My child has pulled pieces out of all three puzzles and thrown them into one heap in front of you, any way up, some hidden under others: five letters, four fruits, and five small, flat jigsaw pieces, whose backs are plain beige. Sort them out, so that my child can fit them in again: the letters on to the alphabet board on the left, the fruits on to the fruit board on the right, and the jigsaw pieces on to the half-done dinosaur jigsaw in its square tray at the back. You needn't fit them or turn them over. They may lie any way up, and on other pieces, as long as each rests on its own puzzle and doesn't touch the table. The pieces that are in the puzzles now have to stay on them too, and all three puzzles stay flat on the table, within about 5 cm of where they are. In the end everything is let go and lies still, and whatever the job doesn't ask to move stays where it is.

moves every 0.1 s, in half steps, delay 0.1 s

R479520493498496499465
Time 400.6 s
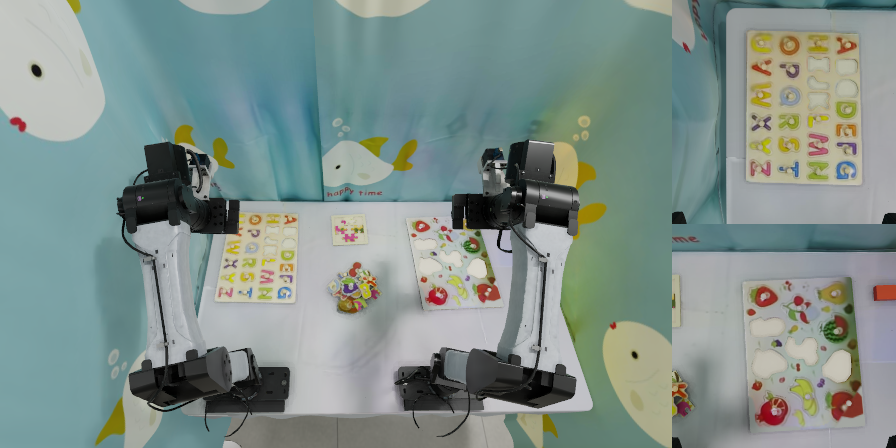C558 R574652350502587549600498499095 L437654349498589545600502500094

R461538484496492499465
R445554477494488498481
R441550475497490497500
R445546481501492498500
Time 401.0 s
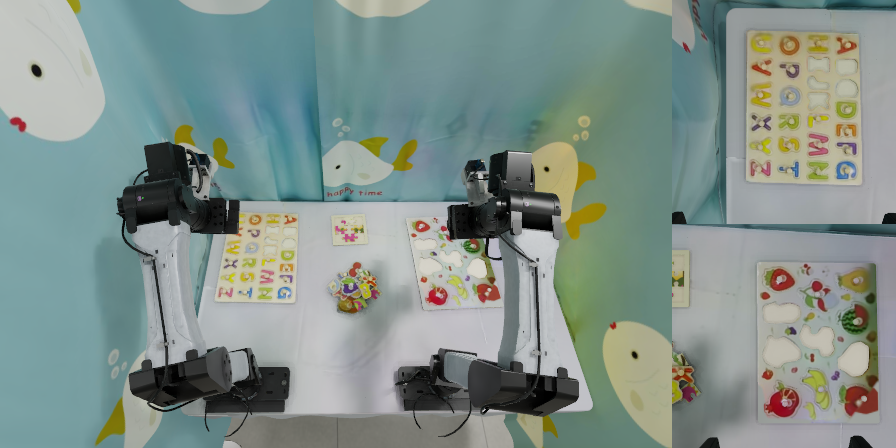C558 R566661346498590544600498507061 L437654349498589545600502500094

R447546482501494498500
R448548484501494498500
R446548484501494498500
R448548484501496498500
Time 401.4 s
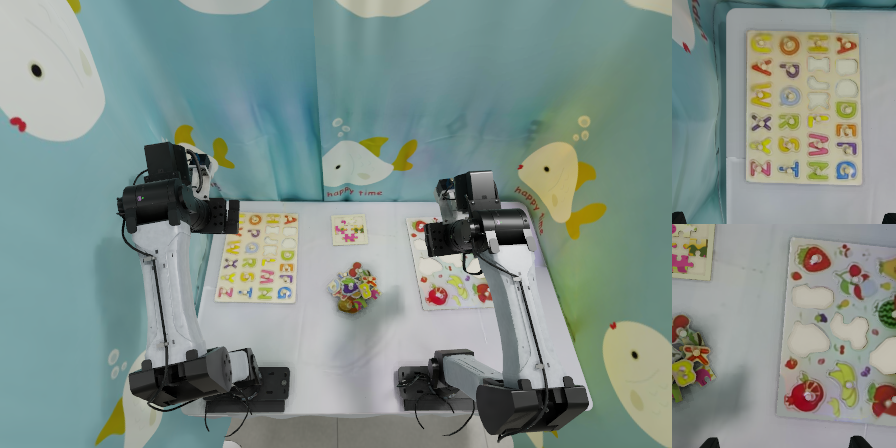C558 R556670342495591541599498516061 L437654349498589545600502500094

R448548484501496498500
R448548484503496499500
R448550484502496501500
R448550484502496501500
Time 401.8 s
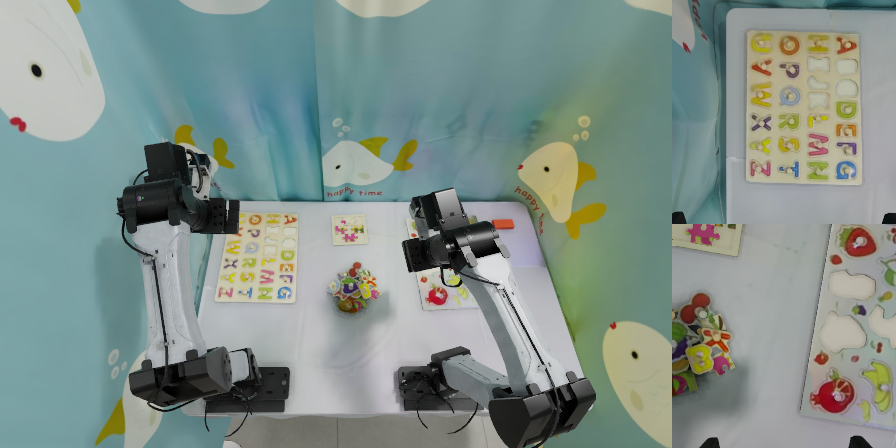C558 R546680338493592538597497524061 L437654349498589545600502500094

R448548486502496501500
R445548487502496501500
R445550487502496501500
R445552487502496501500
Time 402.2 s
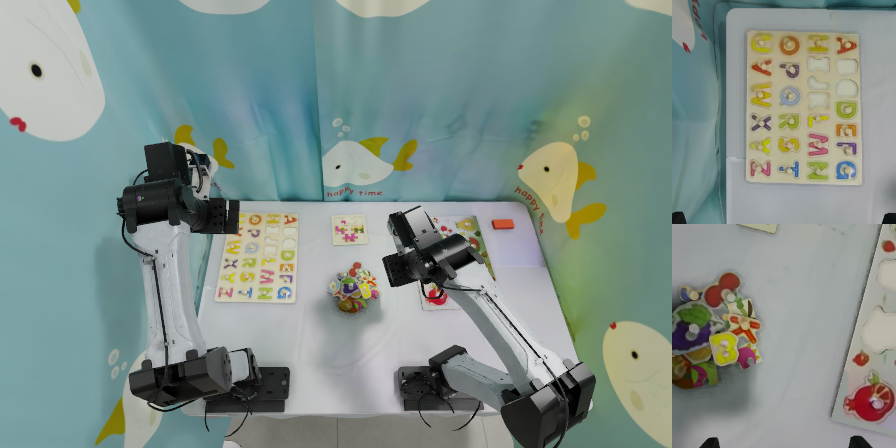C558 R536689334491593535595498531061 L437654349498589545600502500094

R445554487500496500500
R463536496
R467532497502502501500
R469530498504502501500
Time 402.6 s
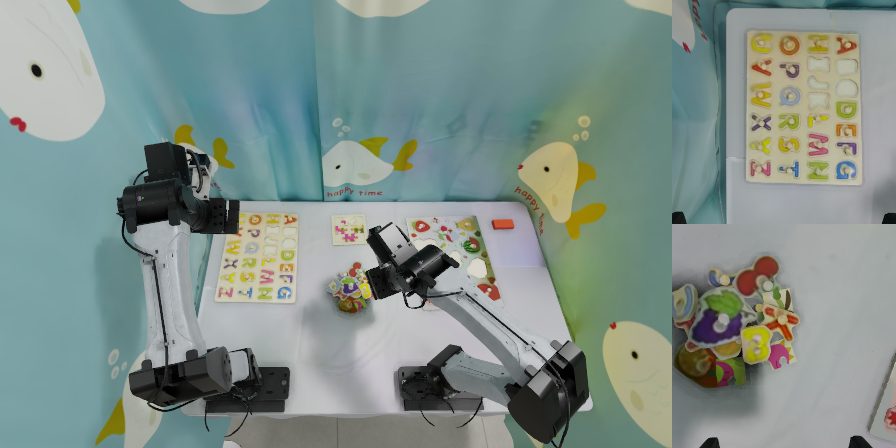C558 R528697331489594533593499536061 L437654349498589545600502500094

R467536493502498501500
R480526497
R483520500
R485516499503502499500
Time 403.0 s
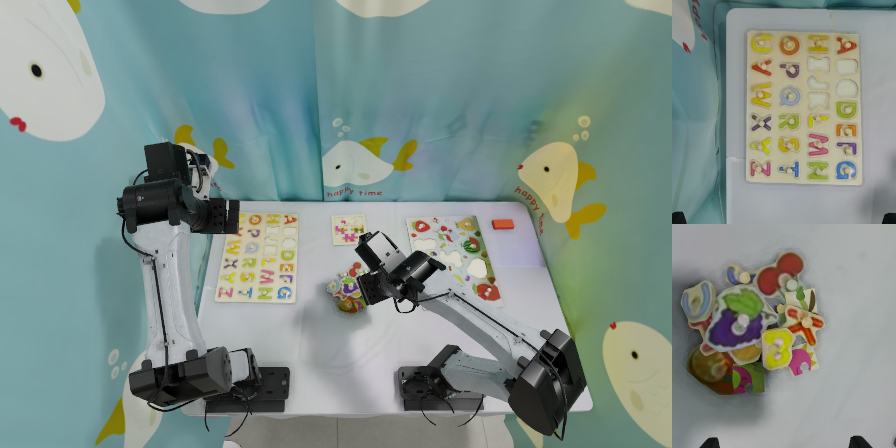C558 R524700330487594532592499538061 L437654349498589545600502500094

R485520495
R489522496499500497500
R491518497
R491518497
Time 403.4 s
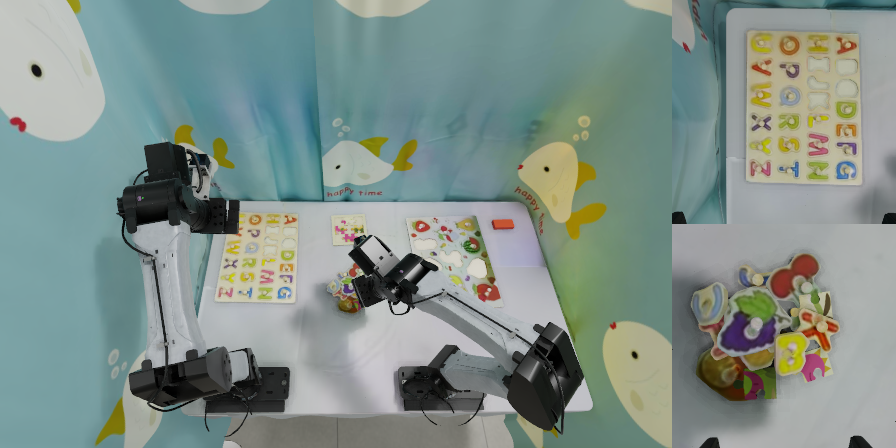C558 R521703329487594532592499540061 L437654349498589545600502500094

R489518494501500498500
R491518495
R497512497
R500508500
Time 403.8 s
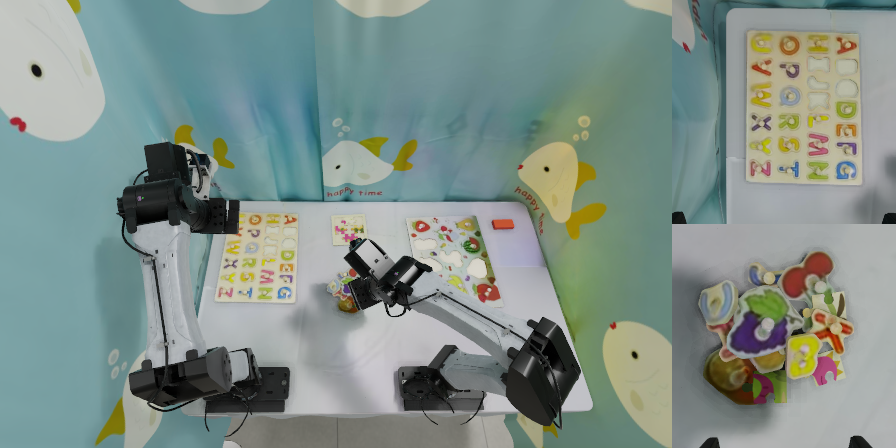C558 R519705328486594531591500541061 L437654349498589545600502500094

R504506501
R504506499
R504506499
R507506498
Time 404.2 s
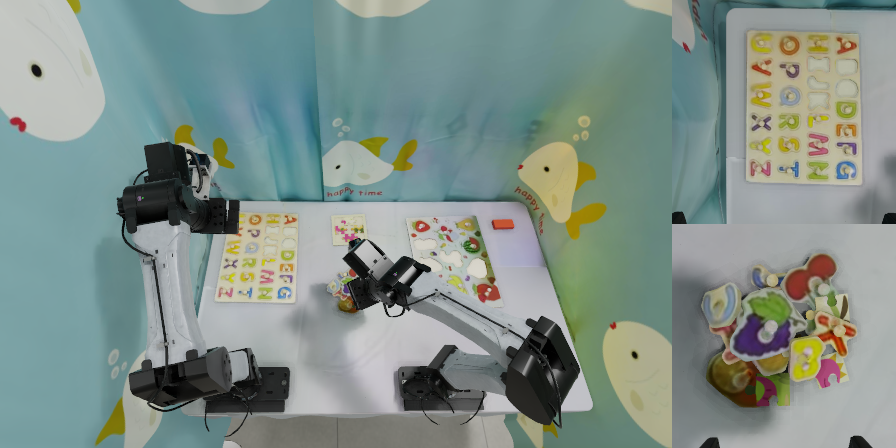C558 R519705329486594532591500540061 L437654349498589545600502500094

R507506498
R504504499
hold
hold
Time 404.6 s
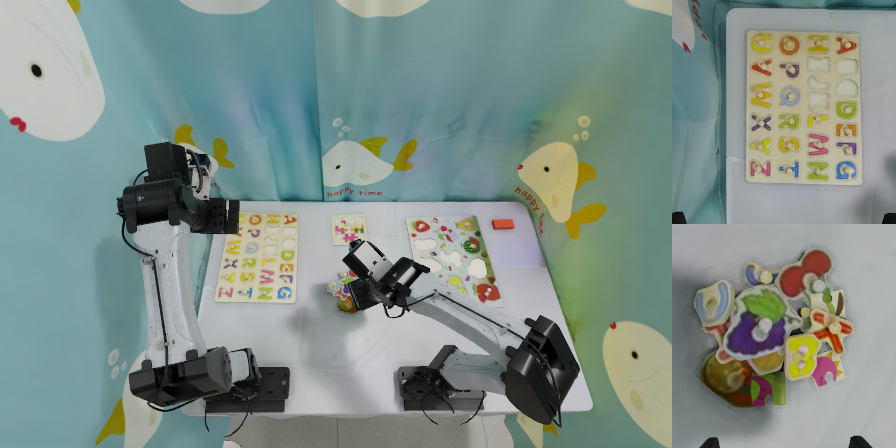C558 R520705328488594532592499540061 L437654349498589545600502500094

hold
hold
R495506509486492497471
R489514519472486495471
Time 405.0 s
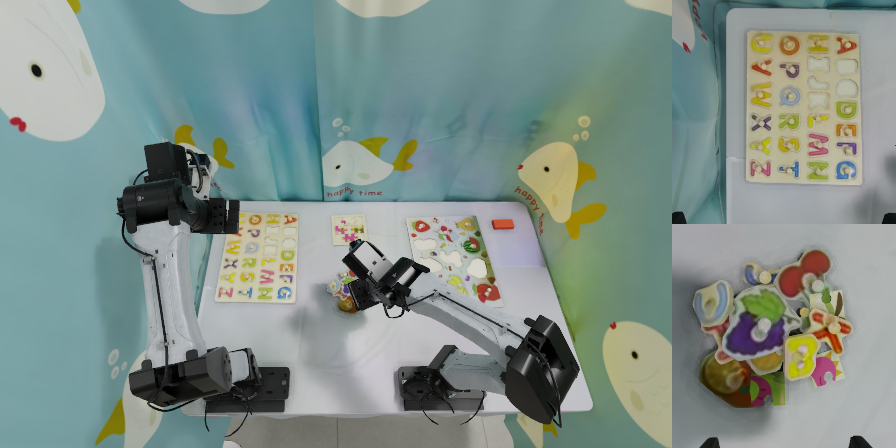C558 R520707329489595529592498540040 L437654349498589545600502500094

R483516526461478495484
R479510529458474500500
R478508520454468503500
R478508514453466503500
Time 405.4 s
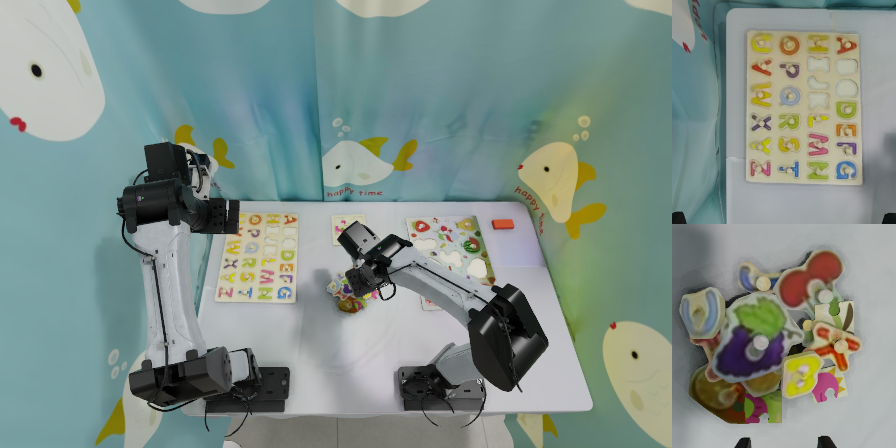C558 R517711336491599509589503546032 L437654349498589545600502500094

R480510510450466504500
R480510508449466506500
R486508504451468508500
R491504497455472508500
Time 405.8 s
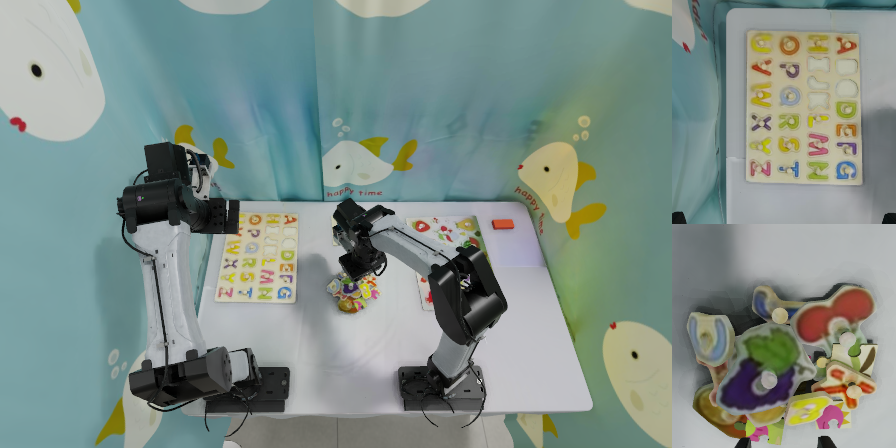C558 R514714342491599490583513554032 L437654349498589545600502500094

R493498491459476507500
R495492484468482506500
R497492484472484507500
R499492485472486507500
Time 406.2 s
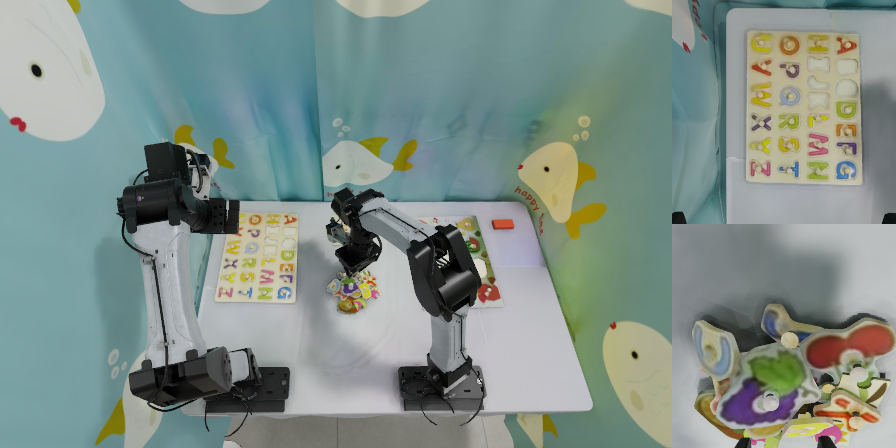C558 R513716343492597477578521559032 L437654349498589545600502500094

R499494491470488509500
R498498495468488508500
R499496491470488507500
R500490483475492506500
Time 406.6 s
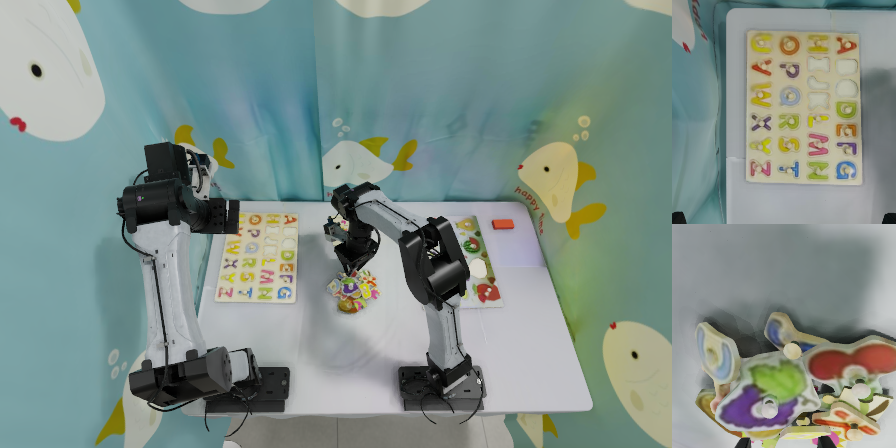C558 R512718346492594468574527561032 L437654349498589545600502500094

R501486477481494506500
R503484478484496505500
R502484482485498506500
R501486484488498504500
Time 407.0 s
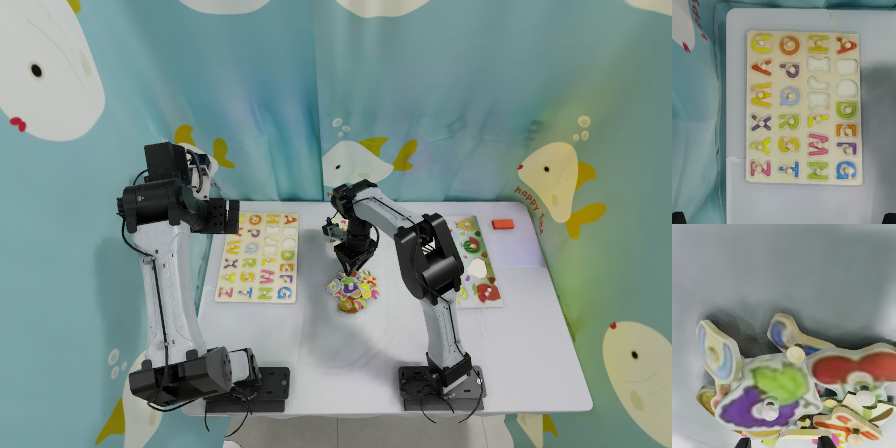C558 R512717345492593464573530562032 L437654349498589545600502500094

R501490485488500504500
R502494488491500501500
R500498494
hold
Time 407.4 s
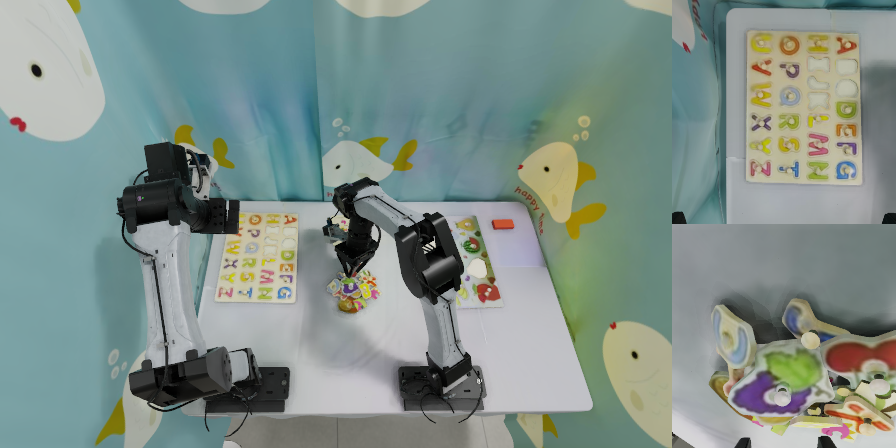C558 R512716343490591460572534560032 L437654349498589545600502500094

hold
hold
hold
R501516492502500501494
R501532484503500503494
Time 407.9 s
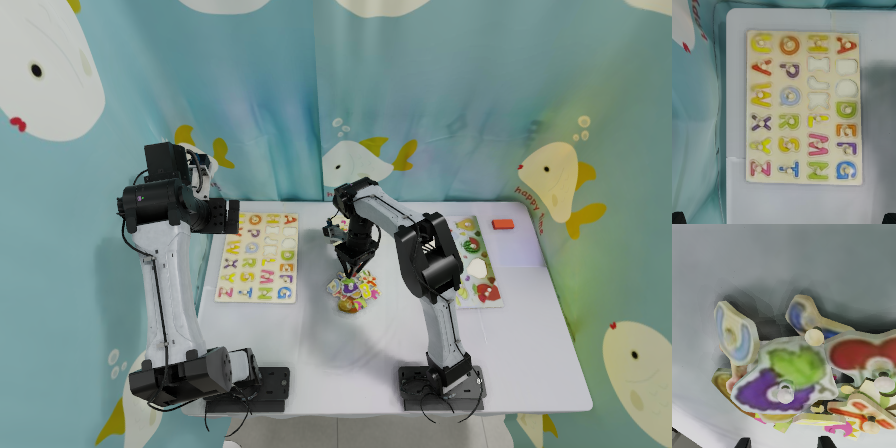C558 R512717342491591459572535560028 L437654349498589545600502500094

R500548477
R496548480505500504500
R489532496511502506500
R485522501513502506500
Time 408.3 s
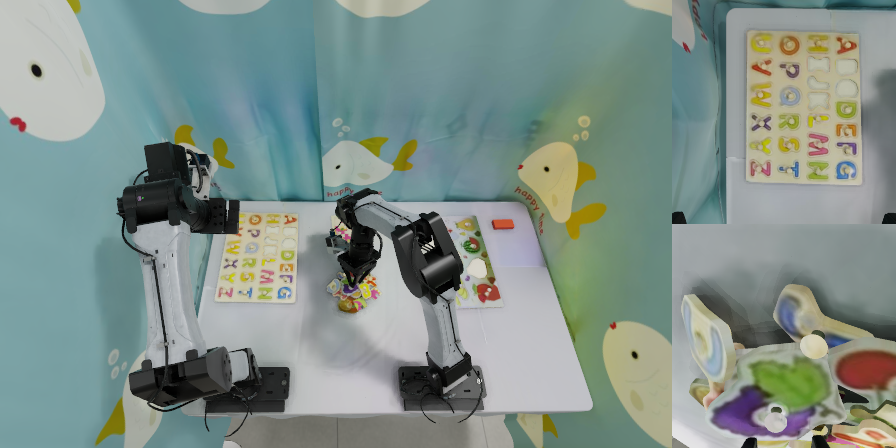C558 R514724338491589456573536559027 L437654349498589545600502500094

R484512503511502506500
R484504503509502505500
R486502504509502503500
R489500502508502503500
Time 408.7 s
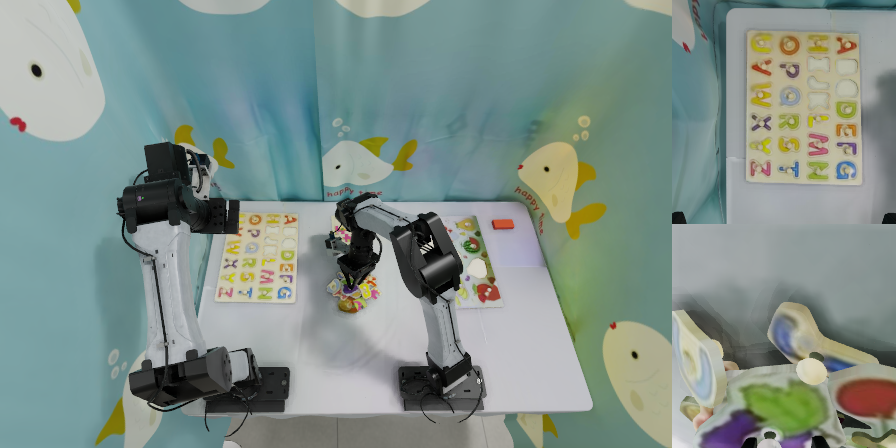C558 R513725338490590458572536559027 L437654349498589545600502500094

R489500501508500503500
R491500501508500503500
R491500501508500503479
R492500499506502502479
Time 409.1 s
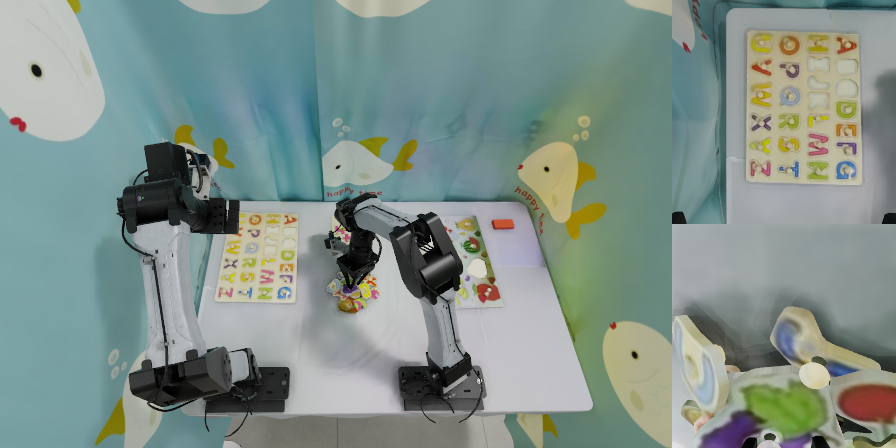C558 R512725338489590459572536560015 L437654349498589545600502500094

R496502501504502501491
hold
R502494507
R502484513
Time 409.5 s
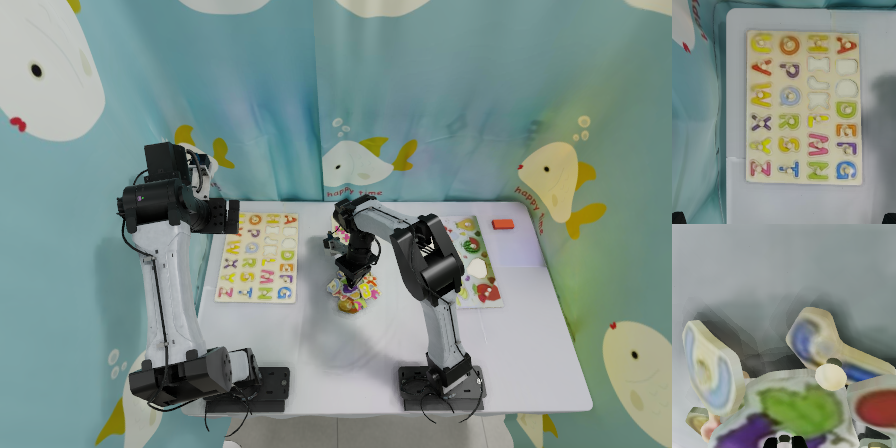C558 R512725338488591460572535560008 L437654349498589545600502500094

R504468514
R506454515
R521442512
R540434507
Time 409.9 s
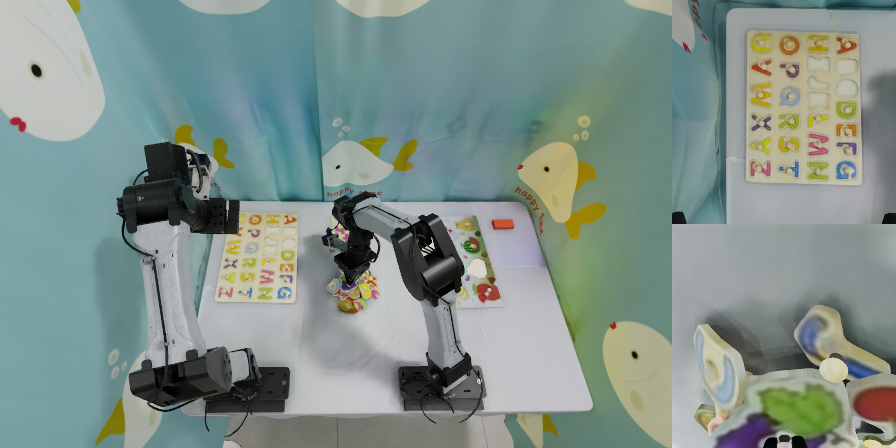C558 R511722340488591461572535560008 L437654349498589545600502500094

R539444505
R531458502
R518474498497494497500
R512480496497494497500
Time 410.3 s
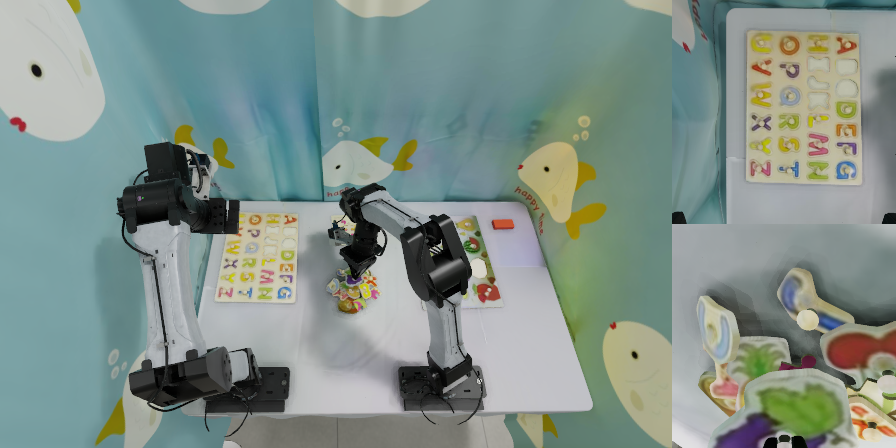C558 R515718341487591461573535558008 L437654349498589545600502500094

R510480497499494497500
R509482499
R509484499
R506488500
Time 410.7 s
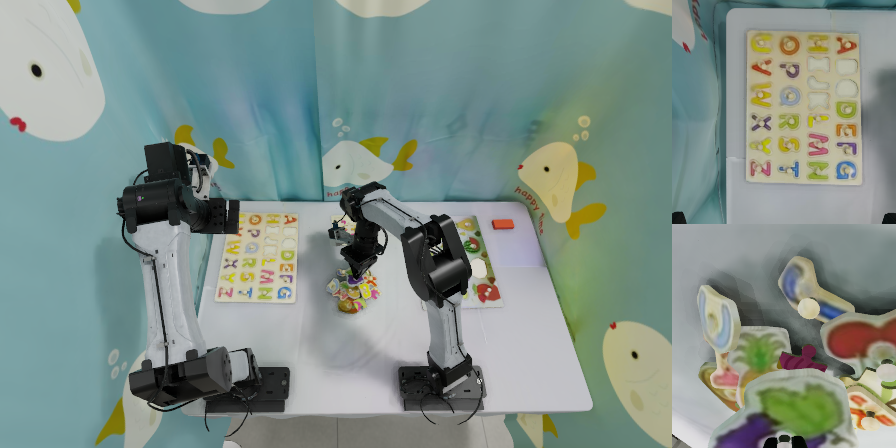C558 R515716341489591460572535559008 L437654349498589545600502500094

R504492499
R502496501
hold
hold
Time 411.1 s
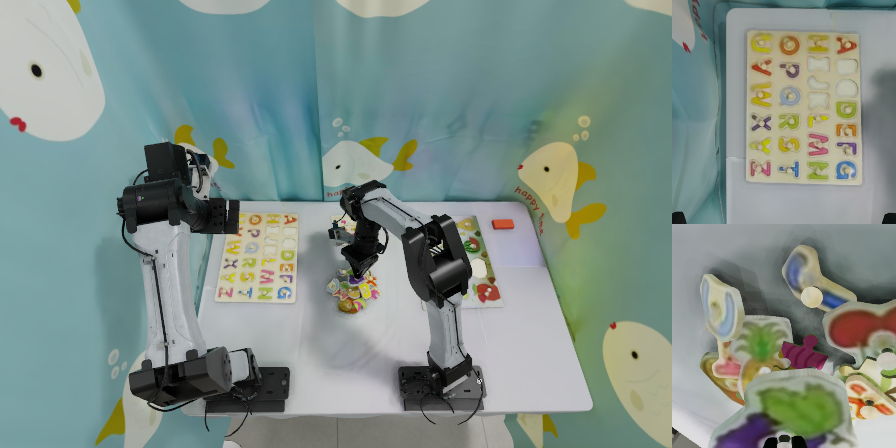C558 R516715341489591460572535560008 L437654349498589545600502500094

hold
hold
R527502503504500499493 L520520496498492495464
R555502506511500498493 L540540495493486489464
R580504507514500496493 L556556492493478485480
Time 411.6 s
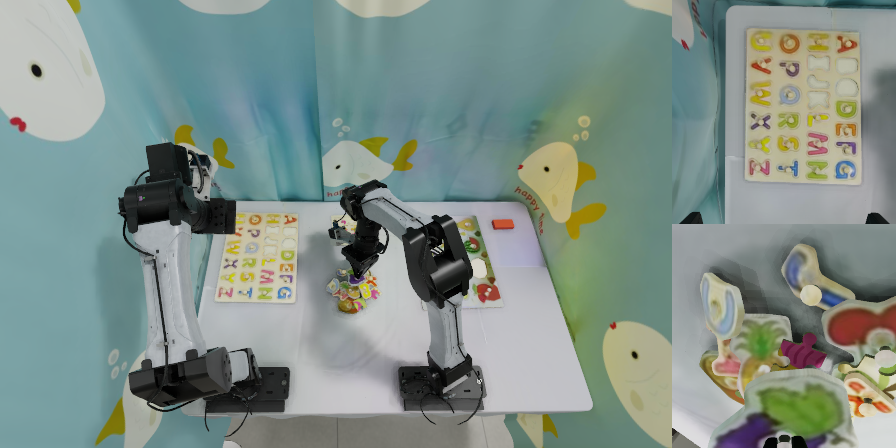C558 R520714341490592462572533561008 L441660348500592540600499501059

R590506510516498495493 L558552492495472484500
R587512513519496494493 L554546495499466485500
R585516512519494494493 L554544497501464485500
R585516512519492494493 L551546501501462485500
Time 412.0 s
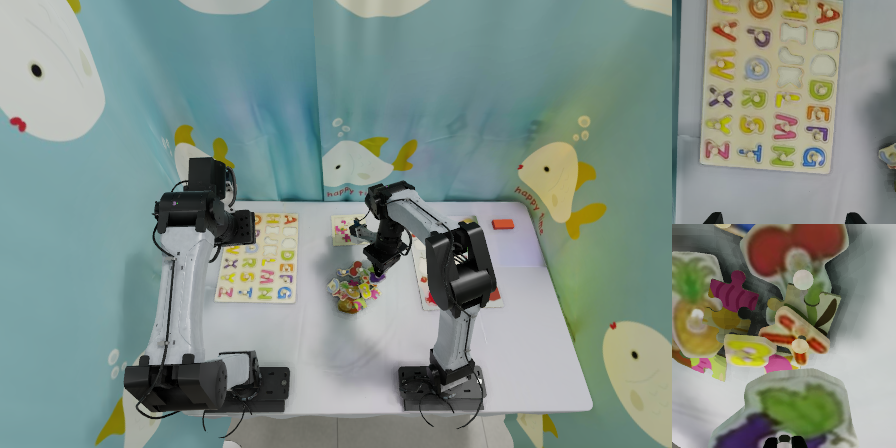C558 R533714341491595469574527562008 L450669346503594535599493510059

R586516515519492494493 L551548501499462485500
R585516517519492494493 L551548501499462485500
R586516515519492494493 L552548501499462485500
R586514515519492494493 L553550499499462485500
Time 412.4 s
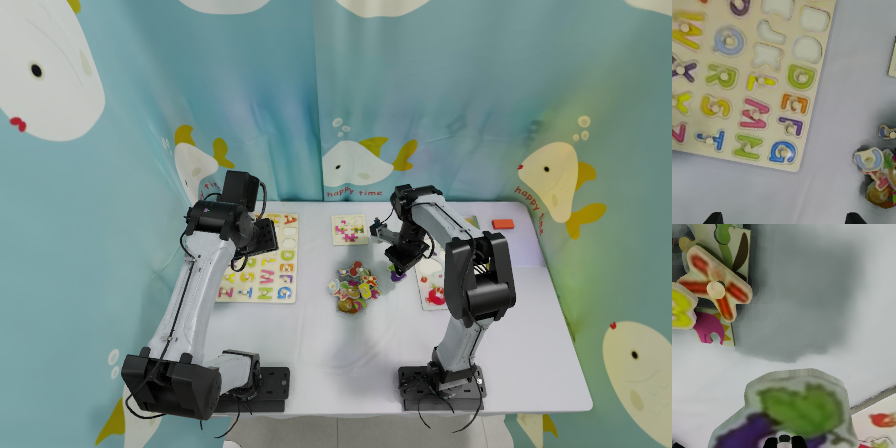C558 R547714343494597477574520564008 L460679344504595530596488524059

R586514515519492494493 L554548502499460485500
R586514515519490494493 L554550502497460484500
R586516515519490494493 L554552504496460486500
R584526514519490494493 L556558502494462487500
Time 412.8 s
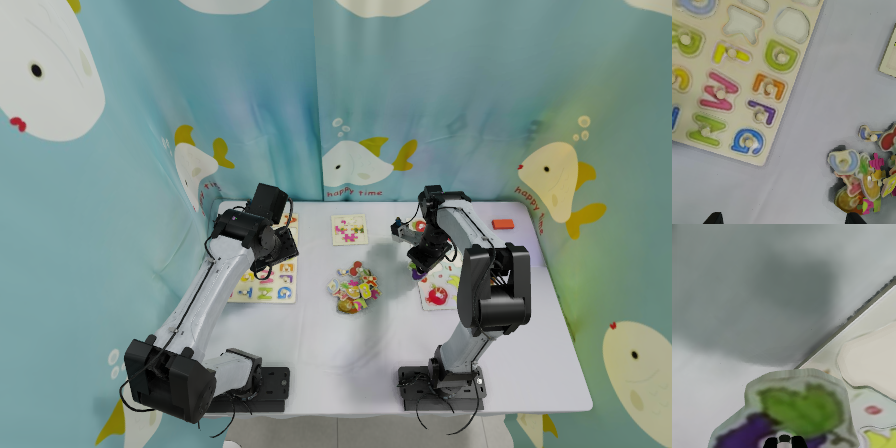C558 R561714344496599486574512566008 L469687342507596527591482538059

R581534515519490494493 L556564502491462489500
R565558514520490492493 L556562502492462487500
R550574515520490492493 L556562502492462487500
R528568516516492495505 L557560501491462489500
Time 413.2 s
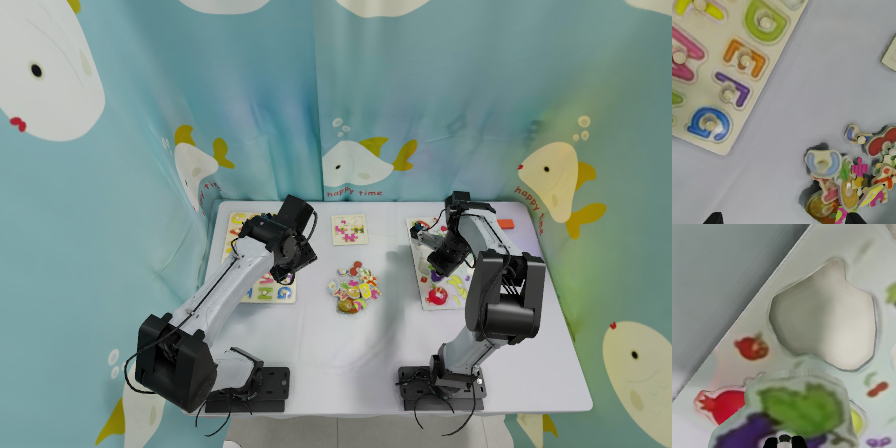C558 R573721343500600493573505568008 L480698341509597522582481554059

R516550522514494496500 L559562499491462489500
R508530526511496498500 L556560498491464489500
R505524516507498498500 L547552497491468489500
R504524508 L540544499493472491500
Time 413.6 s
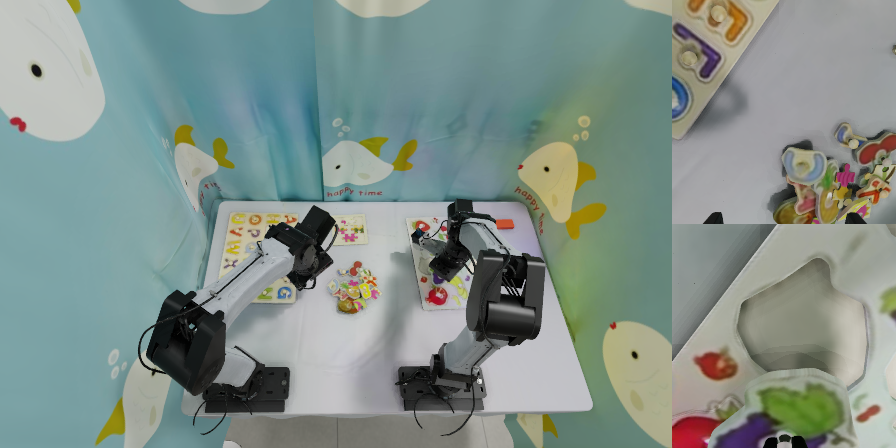C558 R574723346501600499571500571008 L488707340510598518573480566059

R502524501 L528528499494480492500
R503522499 L522526497494482494500
R501522498 L519524494493486496500
R501520498 L518528491492488497500
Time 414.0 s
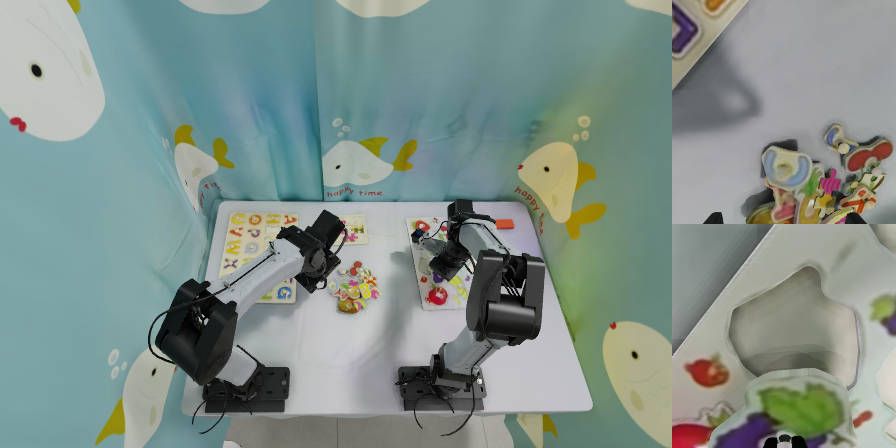C558 R574724346501600500571499571008 L492710341512598518567479571059

R503514499 L517528489492490497500
R500508500 L512524489492490497500
L512522489492490497500
L512522489492492499500
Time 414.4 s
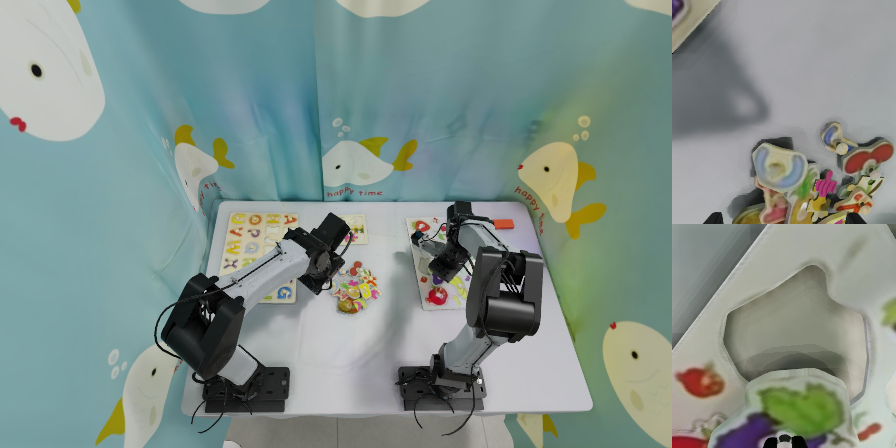C558 R574726346501600499571500571008 L495712341513598517563479574059

L512524489492492499500
L506520489494494500500
L503514491496496501500
L499510491
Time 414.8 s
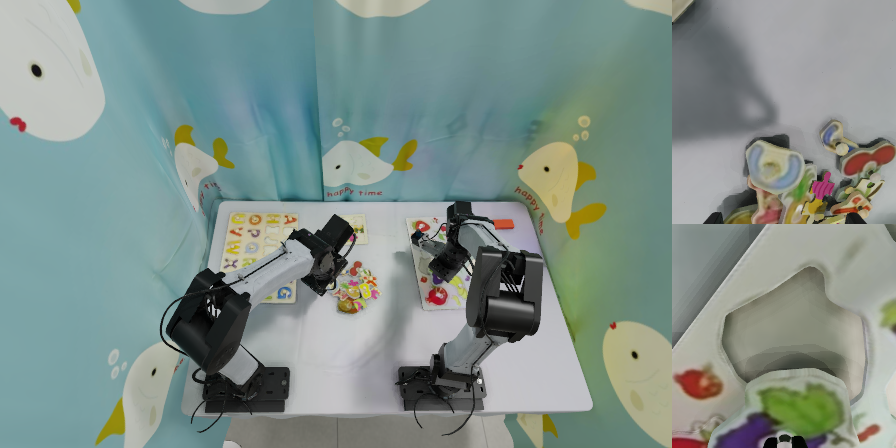C558 R574726346501600499571500571008 L496714340513598517562479576059

L498510489
L497510490
L495510490
L497510490
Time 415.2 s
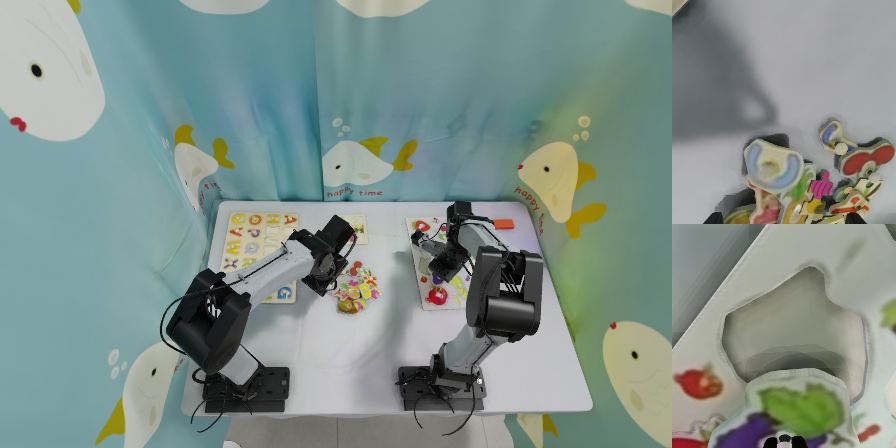C558 R574726346501600499571500571008 L496714340513598516561479576059

L496508492
L498504495
L497502497
hold
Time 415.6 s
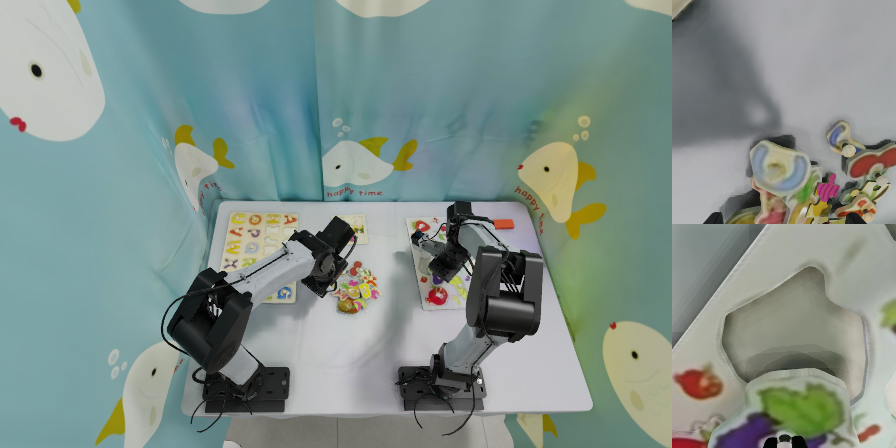C558 R574726346501600499571500571008 L496715339513598515561480576059

hold
R501500498500500500514 L501518498497500501504
R501498498500500500511 L503536497
R501488498500500500507 L507550498
R501476498 L512554502
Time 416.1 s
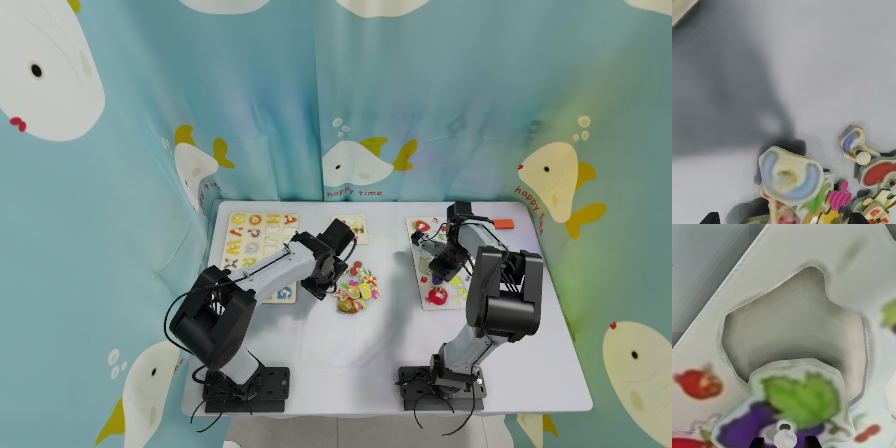C558 R574726345501600498571501571020 L495721337510599511562485577062

R499462496 L518546515506500494500
R499448496 L520542522509500493500
R499438497506500500500 L519532524509500493500
R499434496507500498500 L518522521508500494500
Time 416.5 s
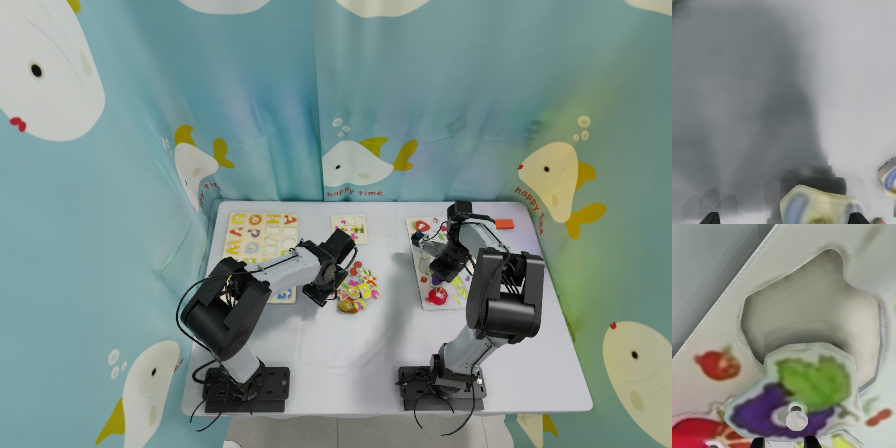C558 R574722344501600497571502571020 L496728338510599512562485577062

R499450497 L517510519506500494500
R501466498 L516512520506500494500
R501478503 L516512520506500494500
R502482505 L516512520506500494500
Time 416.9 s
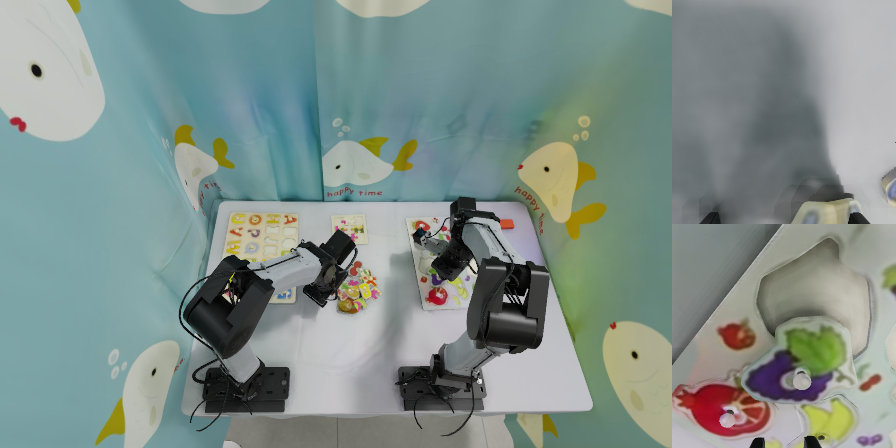C558 R573718342501600496571502571020 L496728338510599512562485577062

R501482509506500500500 L516512520506500494500
R502482511506500500500 L516512520506500494500
R502482511506500500500 L517512519506500494500
R501488509 L517512519506500494500
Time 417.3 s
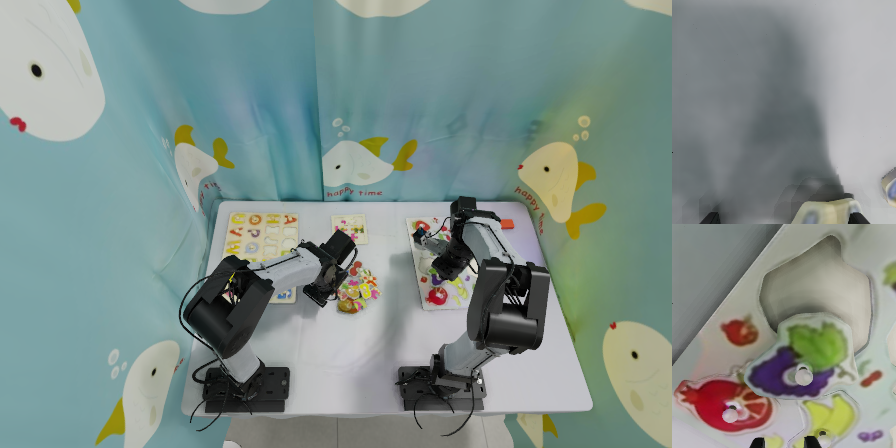C558 R574717343501600498571501571020 L496728338510599512562485577062

R499494502 L516512520506500494464
L516512520506500494464
L512512515505500498479
L497514497
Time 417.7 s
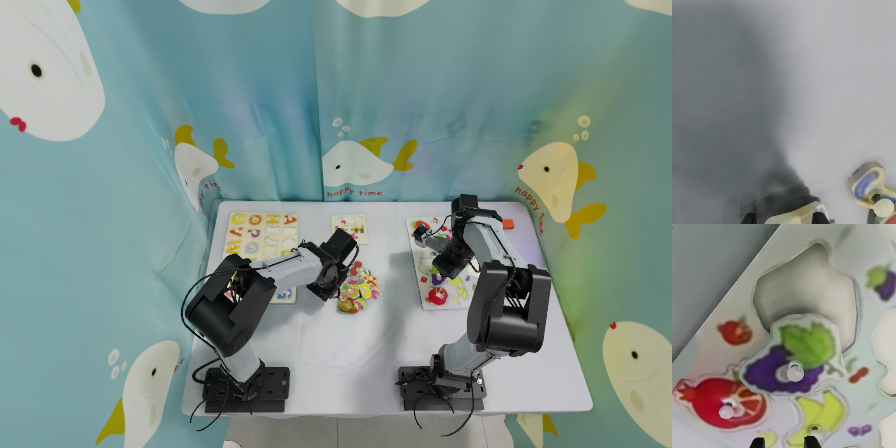C558 R574716343501600499571500571020 L499729341514598516561478576027

L496502494
L494492494
L491474495
L492458497
L492450497
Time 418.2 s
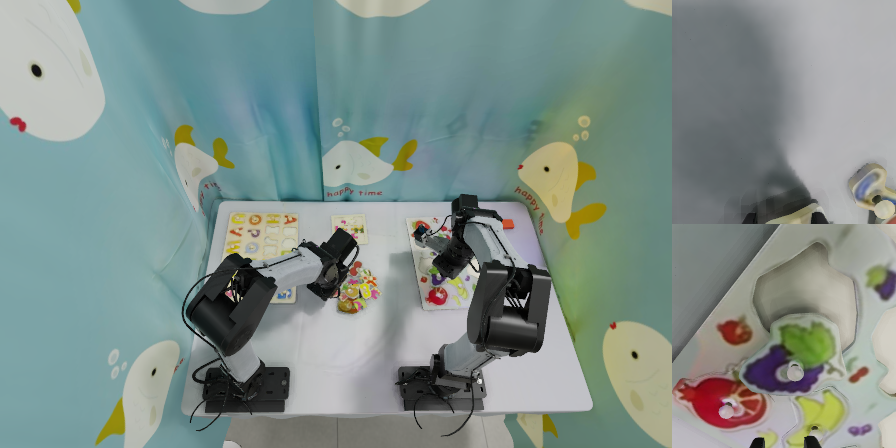C558 R574716343501600499571500571020 L498728340513598514561481577027

L493444508
L493442514506502496500
L495444520508502494500
L495450521508502494500
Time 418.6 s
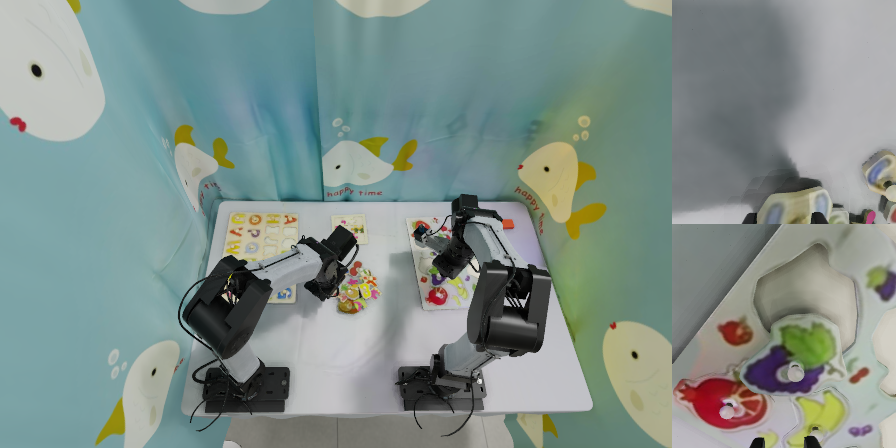C558 R574716343501600499571500571020 L496725339511599511561484577027

L495452521508502496500
L497452520508502494500
L497450522508502494500
L499452521511504493500
